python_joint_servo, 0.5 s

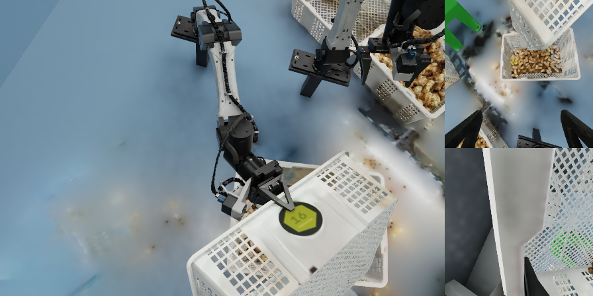R joints 26 137 114 45 -26 86, 572 150 527, 56 76 34, 39 12 -91, 10. L joints 20 69 105 -86 0 12, 230 293 556, 61 22 -77, 19 -97 -13, 94. Camera 735 8 1297, -30 -3 -95, -28 96 6
right.servo_j([0.449, 2.399, 1.997, 0.783, -0.453, 1.498])
right.gripper.move(0.010)
left.servo_j([0.348, 1.201, 1.824, -1.496, 0.007, 0.208])
left.gripper.move(0.094)

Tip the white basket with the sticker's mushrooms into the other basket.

right.servo_j([0.448, 2.613, 1.950, 1.399, -0.357, 1.811])
right.gripper.move(0.000)
